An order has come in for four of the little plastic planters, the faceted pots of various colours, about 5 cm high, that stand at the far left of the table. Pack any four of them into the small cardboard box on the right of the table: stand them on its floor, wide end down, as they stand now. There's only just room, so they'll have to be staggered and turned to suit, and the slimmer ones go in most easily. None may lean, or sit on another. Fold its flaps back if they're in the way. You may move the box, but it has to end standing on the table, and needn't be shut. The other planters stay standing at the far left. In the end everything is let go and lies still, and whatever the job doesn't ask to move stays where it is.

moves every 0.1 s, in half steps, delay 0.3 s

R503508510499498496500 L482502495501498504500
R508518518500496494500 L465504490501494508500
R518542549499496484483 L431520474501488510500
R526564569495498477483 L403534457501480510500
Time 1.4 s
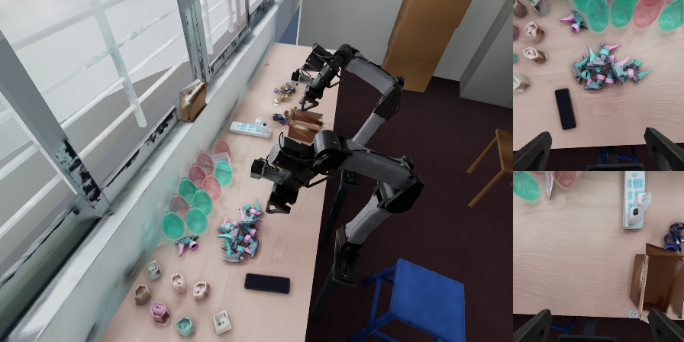C546 R551661502456589511524500597092 L511658374454587515531500595092

R537590597492502467474 L374552439501472510494
R543604610489502464482 L356562430501468510494
R546608618488504462474 L352568423501464510493
R544608620488506462482 L351570421501464508495
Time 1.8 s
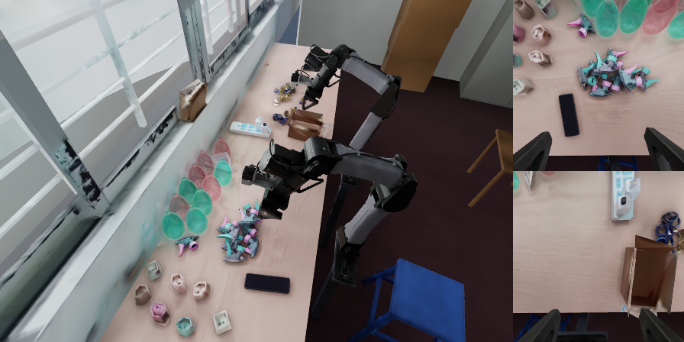C546 R554667512464593513528498596072 L503662370452587513525500597091

R538600606492506467480 L355570420501462508494
R533592592493506473489 L355564420499462509500
R525566551497502484494 L354552418497462511494
R518552517494500489500 L356548418497462511500
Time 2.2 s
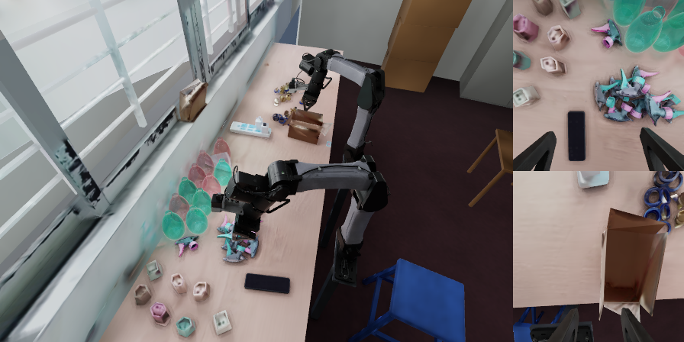C546 R561685532484599505535501594039 L482677359454588506509498600083

R513530496496498493500 L363550418499462511495
R510516493496496495500 L367556418499464509500
R509510495498498494500 L383556430498470507500
R509506495498498494500 L400552442498478507500
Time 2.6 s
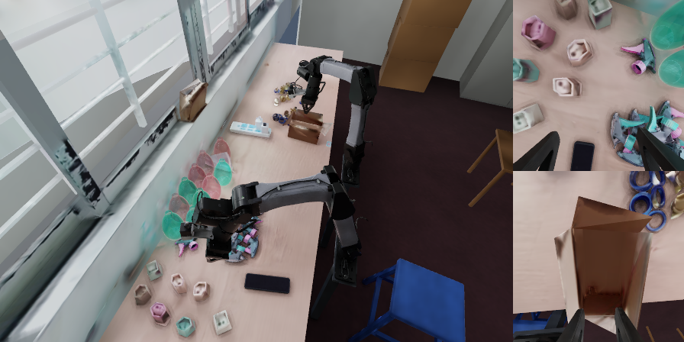C546 R564696540491600503539501592030 L461691349455589498493498600076

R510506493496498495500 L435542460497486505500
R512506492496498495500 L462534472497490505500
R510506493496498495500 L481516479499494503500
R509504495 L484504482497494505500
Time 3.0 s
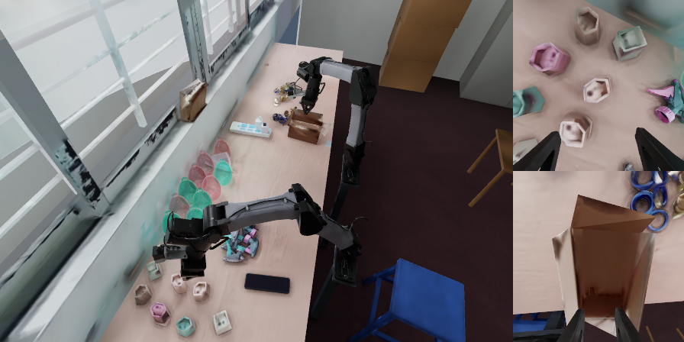C546 R564697541491600503538500592030 L442702340454588493481498598075

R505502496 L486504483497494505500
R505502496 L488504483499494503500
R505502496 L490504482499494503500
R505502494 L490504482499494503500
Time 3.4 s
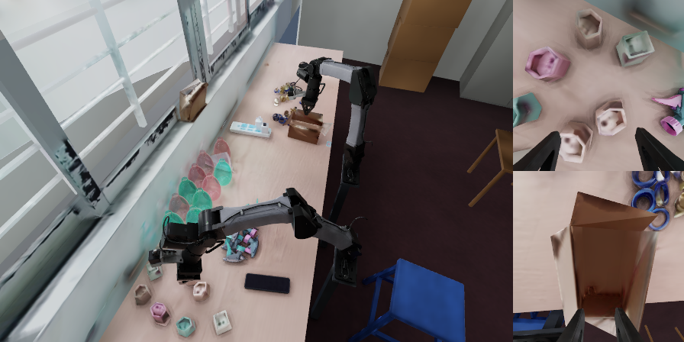C546 R564698540492600503537500593030 L440705339454588492480498598075

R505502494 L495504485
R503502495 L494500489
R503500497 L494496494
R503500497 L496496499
